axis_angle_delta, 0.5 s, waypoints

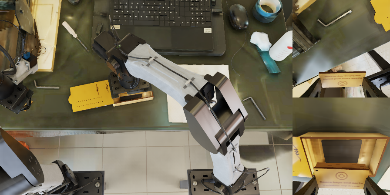R 273 46 39, -1 -1 -100, 20 -98 1, 69. L 225 355 104, -1 0 -100, -50 -87 0, 67. Camera -7 23 823, 31 -3 -95, -2 -100 3

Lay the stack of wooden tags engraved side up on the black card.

right position: 0.0 -0.6 -2.5; rotation: 0.40 -0.13 -0.91 0.2; gripper: 2.8
left position: 0.0 0.0 0.0; gripper: 2.5
